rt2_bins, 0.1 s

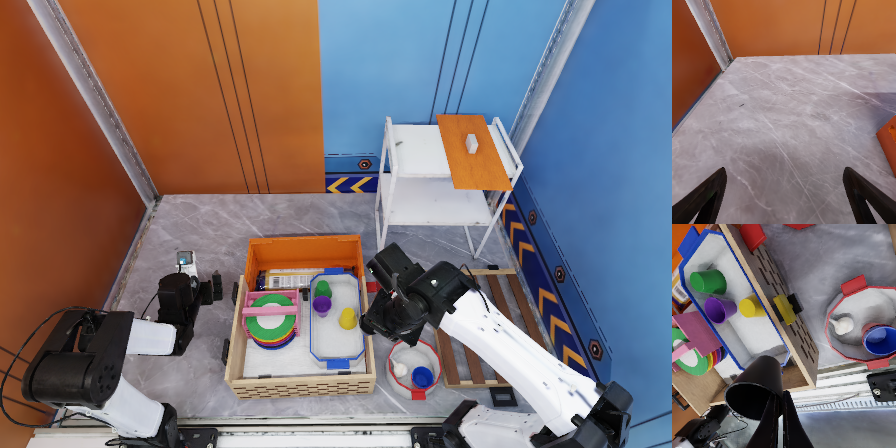R 177 -138 203, 18 26 -95, -45 -84 -31, 4. L 383 320 82, 90 16 -41, 13 -99 -9, 97. Camera -140 -52 891, 65 0 -76, -1 -100 -1

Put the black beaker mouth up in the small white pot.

0 127 119 126 129 126 128 255 128 128 128 128 128 128 1
